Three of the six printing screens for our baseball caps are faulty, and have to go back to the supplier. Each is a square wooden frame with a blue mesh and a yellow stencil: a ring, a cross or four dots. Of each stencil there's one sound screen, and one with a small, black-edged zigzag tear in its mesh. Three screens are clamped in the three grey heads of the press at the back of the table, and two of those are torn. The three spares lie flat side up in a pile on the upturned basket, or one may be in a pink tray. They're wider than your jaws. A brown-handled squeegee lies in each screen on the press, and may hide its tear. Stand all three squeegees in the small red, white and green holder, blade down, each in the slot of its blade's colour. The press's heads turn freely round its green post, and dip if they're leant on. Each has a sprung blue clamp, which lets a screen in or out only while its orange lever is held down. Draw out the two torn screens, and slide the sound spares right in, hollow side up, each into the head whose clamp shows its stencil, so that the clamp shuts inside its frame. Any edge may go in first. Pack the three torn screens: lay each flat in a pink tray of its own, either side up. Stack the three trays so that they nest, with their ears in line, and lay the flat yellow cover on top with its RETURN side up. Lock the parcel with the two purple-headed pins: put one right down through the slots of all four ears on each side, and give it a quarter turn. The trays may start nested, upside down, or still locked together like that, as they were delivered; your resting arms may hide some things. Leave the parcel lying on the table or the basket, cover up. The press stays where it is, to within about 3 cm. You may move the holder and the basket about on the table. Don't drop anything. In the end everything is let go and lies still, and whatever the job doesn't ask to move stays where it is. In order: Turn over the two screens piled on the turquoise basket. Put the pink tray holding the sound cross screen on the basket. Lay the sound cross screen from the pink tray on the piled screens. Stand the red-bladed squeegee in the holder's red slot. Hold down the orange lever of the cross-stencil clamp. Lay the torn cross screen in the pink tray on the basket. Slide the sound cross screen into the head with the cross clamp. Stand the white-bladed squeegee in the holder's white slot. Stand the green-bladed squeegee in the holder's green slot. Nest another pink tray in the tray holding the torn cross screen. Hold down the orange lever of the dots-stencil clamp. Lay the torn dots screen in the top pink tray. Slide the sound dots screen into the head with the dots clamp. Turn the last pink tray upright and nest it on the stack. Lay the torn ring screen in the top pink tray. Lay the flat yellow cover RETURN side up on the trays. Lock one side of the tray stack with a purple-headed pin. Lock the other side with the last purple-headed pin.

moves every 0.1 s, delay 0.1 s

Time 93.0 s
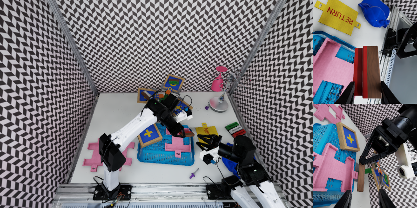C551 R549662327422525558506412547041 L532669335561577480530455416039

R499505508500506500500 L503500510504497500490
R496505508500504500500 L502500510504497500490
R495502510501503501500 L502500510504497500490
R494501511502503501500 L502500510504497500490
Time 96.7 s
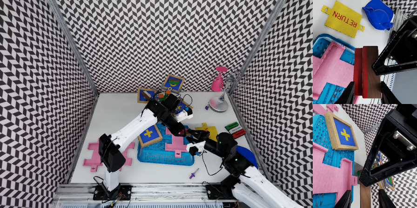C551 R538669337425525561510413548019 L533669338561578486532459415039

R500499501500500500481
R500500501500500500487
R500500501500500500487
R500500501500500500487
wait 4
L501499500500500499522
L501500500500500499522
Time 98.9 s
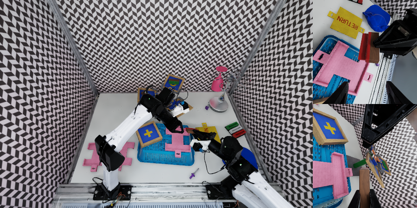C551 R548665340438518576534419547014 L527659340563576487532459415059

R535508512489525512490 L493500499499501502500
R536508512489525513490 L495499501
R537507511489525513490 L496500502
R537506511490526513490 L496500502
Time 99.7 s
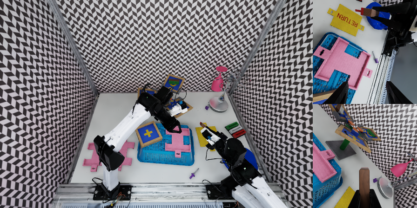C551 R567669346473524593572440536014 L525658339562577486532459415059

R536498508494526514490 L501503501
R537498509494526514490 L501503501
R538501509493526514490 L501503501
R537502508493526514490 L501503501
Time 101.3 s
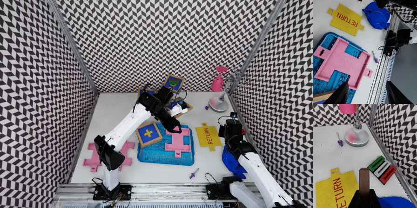C551 R605683356538558572591487462014 L525659340562577486532458415060

R532513504495525512490
R531515503494524512490
R530517503494524512490
R531517502494524512490
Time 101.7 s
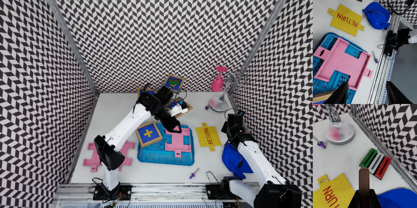C551 R615689359546568557581495441014 L525659340562577486532459415060

R530518502494524512490
R529519502494523513490
R527521502493523513490
R526522501493522513490
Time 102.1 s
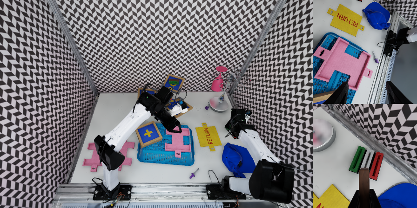C551 R625695361550576541564499423014 L525659340562577486532459415060

R517516499494516510490
R514515497495514509490
R512513496495512508490
R513513497495512508490
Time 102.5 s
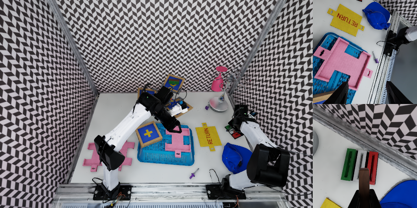C551 R631700363549582530551501414014 L525659340562577486532459415060

R512513496495510507490
R508511495495507505490
R506510494496505504490
R505509494496503503490
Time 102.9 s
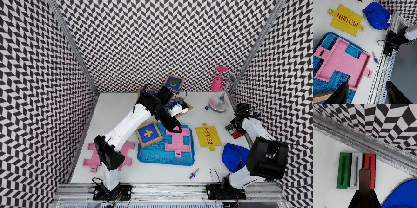C551 R634703363547585524543502410014 L525659340562577486532459415060

R506509494496503503490
R507510495496503503490
R506509496497503502490
R505506497497502502490
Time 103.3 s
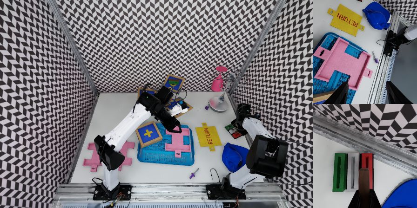C551 R635706362546587521541501409014 L525659340562577486532459415060

R503503498
R502502498
R502501498
R502501498
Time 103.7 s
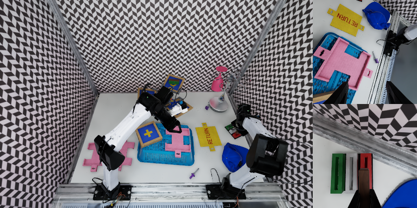C551 R635706362545587521540501409014 L525659340562577486532459415060

R502501498
R502501497
R501502496
R500502497
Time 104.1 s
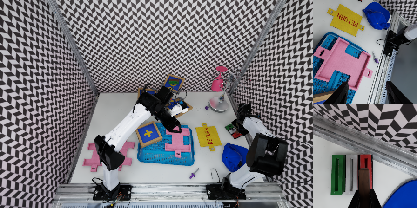C551 R636706362545587520540501408014 L525659340562577486532459415060

R499501498
hold
hold
hold
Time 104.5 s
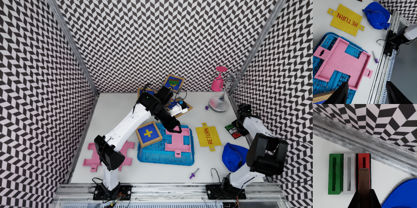C551 R636707361545588519540499408014 L525659340562577486532459415060

hold
R502500503501499497490
R504502504502499495490
R507503506504500492490
R509506505503500490490
R511507502502501489490
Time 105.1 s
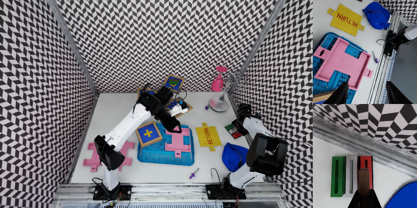C551 R637707362547585521539501408014 L525659340562577486532459415060

R510505502502501491490
R508506501502501492490
R506508501501500493490
R505511500500500494490
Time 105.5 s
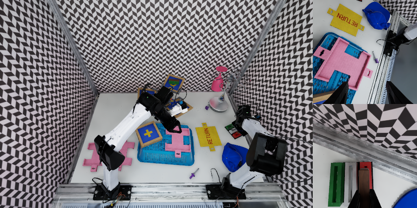C551 R640708363552582523538502408014 L525659340562577486532459415060

R504509499500500495490
R503506499500500496490
R502503498500500496490
R501503498499500496490
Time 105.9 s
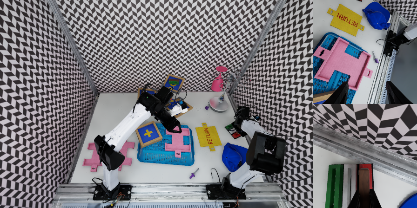C551 R640710364553581524539502408014 L525659340562577486532459415060

R501503497499500497490
R501504496498500497490
R500503497
hold
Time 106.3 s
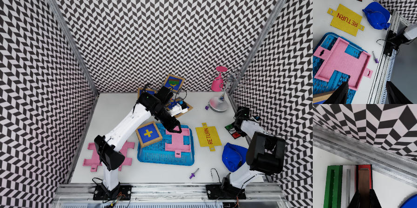C551 R641710363555580523538500408014 L525659340562577486532459415060

hold
hold
hold
R499503500
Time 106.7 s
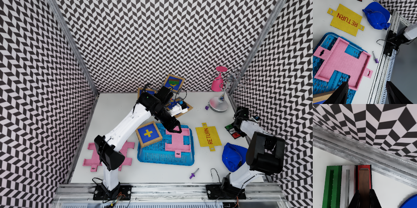C551 R641710363556579523539499408014 L525659340562577486532459415060

R499504500
R499506500
R500506500
R500505500
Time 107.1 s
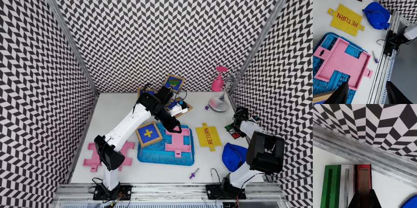C551 R641711363556580523539499408014 L525659340562577486532459415060

R500505500
R500504500
R499503500
R500501499
